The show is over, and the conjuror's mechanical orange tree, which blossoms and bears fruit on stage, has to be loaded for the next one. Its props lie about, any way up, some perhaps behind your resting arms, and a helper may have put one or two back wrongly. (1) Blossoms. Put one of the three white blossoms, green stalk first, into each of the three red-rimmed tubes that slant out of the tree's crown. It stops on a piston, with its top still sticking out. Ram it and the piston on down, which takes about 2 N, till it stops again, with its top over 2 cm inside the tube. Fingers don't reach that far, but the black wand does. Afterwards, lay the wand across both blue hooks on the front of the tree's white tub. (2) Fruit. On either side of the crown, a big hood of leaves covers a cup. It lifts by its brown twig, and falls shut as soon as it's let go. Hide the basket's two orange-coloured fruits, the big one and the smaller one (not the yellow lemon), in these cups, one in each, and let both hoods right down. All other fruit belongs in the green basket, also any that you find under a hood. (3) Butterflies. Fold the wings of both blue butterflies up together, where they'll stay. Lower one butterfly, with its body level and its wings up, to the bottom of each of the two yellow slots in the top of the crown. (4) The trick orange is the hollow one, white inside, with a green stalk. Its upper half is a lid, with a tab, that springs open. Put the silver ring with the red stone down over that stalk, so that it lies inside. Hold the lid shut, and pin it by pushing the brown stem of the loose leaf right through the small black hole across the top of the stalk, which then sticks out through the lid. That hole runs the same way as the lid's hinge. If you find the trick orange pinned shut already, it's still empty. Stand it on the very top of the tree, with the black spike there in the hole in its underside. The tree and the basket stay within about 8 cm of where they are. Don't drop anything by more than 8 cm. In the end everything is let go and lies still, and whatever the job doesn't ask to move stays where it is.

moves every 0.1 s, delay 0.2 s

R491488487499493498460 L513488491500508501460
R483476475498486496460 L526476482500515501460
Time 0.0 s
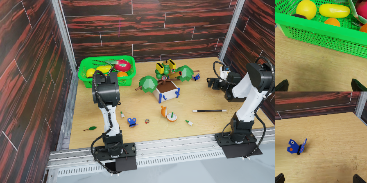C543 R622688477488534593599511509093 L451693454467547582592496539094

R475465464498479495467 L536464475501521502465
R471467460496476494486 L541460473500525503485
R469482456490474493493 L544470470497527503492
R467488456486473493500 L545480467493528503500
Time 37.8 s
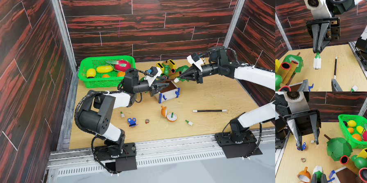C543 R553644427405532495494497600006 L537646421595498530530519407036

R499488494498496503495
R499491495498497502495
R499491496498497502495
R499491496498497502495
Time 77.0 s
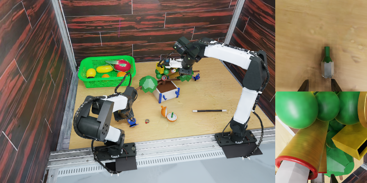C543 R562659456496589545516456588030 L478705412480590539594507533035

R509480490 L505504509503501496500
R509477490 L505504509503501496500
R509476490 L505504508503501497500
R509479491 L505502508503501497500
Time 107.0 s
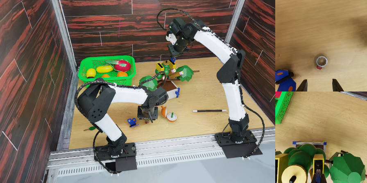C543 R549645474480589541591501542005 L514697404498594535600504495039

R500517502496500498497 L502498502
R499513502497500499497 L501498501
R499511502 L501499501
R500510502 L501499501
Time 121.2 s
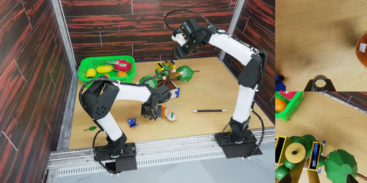C543 R557642466468583546582500558076 L522692404504594533599499489022

R504497490502484504500 L513472502503487506490
R510502487501482504500 L524468504504487505490
R506499490500486504500 L517472505505490503490
R504497489501485504500 L516481511505490503490
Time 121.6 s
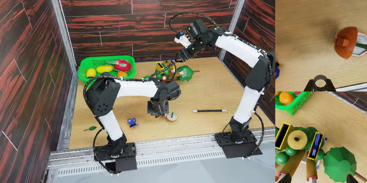C543 R560642463461582542573500568076 L530685402501595531600500496022

R504498488501484504500 L518489516505490504490
R509502484500482504500 L530491521505491504490
R506500489500486503500 L521491518506493502490
R505499487500484504500 L518496519507494502490
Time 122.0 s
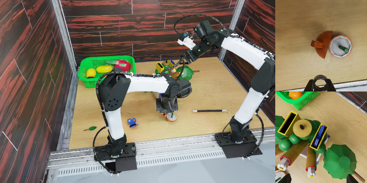C543 R564642460454580538564501577076 L539683404497595530600502503022

R506501484500482504500 L518502522507495502490
R510504482499482504500 L525507528507495501490
R513503477499478504500 L519513524507496500490
R514503472499474504500 L511513518507497499490
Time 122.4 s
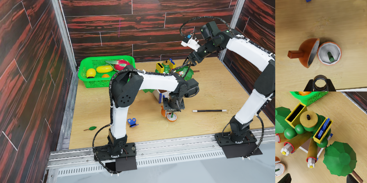C543 R568642457448579533553500584076 L546687408495595529600504505022

R517505468498471504500 L504504515507497499490
R518507464498470504500 L500499512507497500490
R516507463497470504500 L498496511506497501490
R513507464496473504500 L496495510506497502490
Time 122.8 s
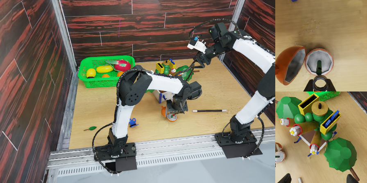C543 R575642452441577524534497594076 L550692410497595530600502505022

R509505467495476504500 L495494510506497502490
R504504473494482504500 L495495510506497503490
R503503476494485505500 L494495509506497503490
R503502480493488505500 L494494509506497503490
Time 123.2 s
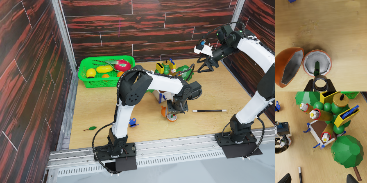C543 R580644446437577512513495599076 L550692410498595531600501505022

R504502482493489505500 L494494509506497503490
R504502482492490504500 L494494509506497503490
R503502483492490504500 L495494509506497503490
R503502484491491504500 L494494509505497503490
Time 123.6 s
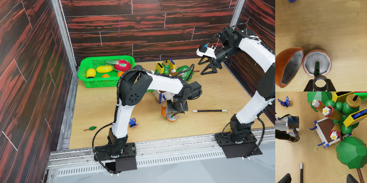C543 R582644443436576507503493600076 L550692410497595531600501505022

R502500485492492505500 L495495508505497502490
R500498488492494505500 L496495507504498502490
R498497490492496505500 L496495507504498502490
R497497492491498505500 L496495507504498502490
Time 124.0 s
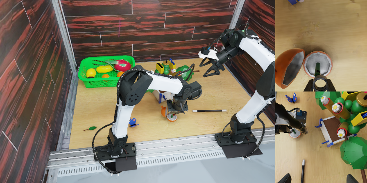C543 R584645441436576503495492600076 L550692411497595532600501506022

R496497493491499505500 L496495507504498502490
R496497494491500505500 L496495507504498502490
R497497494491500505500 L496495506503498502490
R497497494491500505500 L497496504502498501490
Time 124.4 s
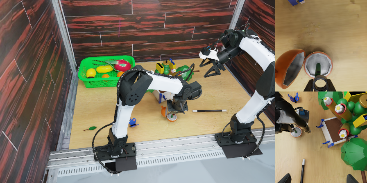C543 R584645440435576502493492599076 L550692411496594533600502506022

R497497494491500505500 L499496503
R497497494491500505500 L500497502
R496497494491500504500 L500497501
R497498494492500504500 L500497501
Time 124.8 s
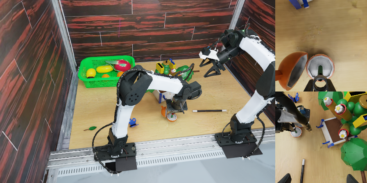C543 R584645440435576501493493600076 L549692412495594535600503507022

R497497494493500503500 L500497501
R497498494493500503500 L500497501
R497498495493501503500 L500497501
R497498495493500503500 L501497501
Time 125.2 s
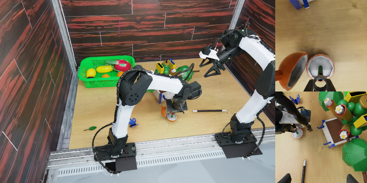C543 R584645440434575500493494600076 L549692412495594535600503507022

R497498495493500503500 L501497501
R497498495493500503500 L501497501
R497498495494501503500 L501498500
R497498495494501503500 L501498501
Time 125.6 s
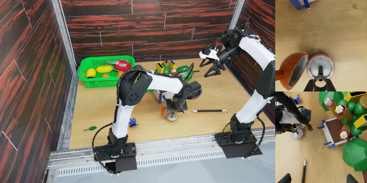C543 R584645440434575500493495600076 L549691412494594535600503508022

R498498496495501503500 L501498501
R498498496495501502500 L501498501
R498499496495501502500 L502498500
R499499496495501502500 L502498500
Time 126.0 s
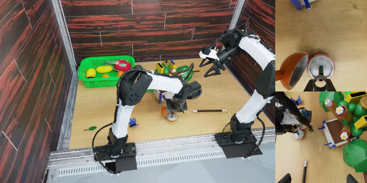C543 R584645440434575499493495600076 L549691412494594535600503508022

R499499496495501502500 L502498500
R499499496495501502500 L502498500
R499499496495501502500 L502498500
R499499496495501502500
R499499497496501502500
R499499498497500501500
hold
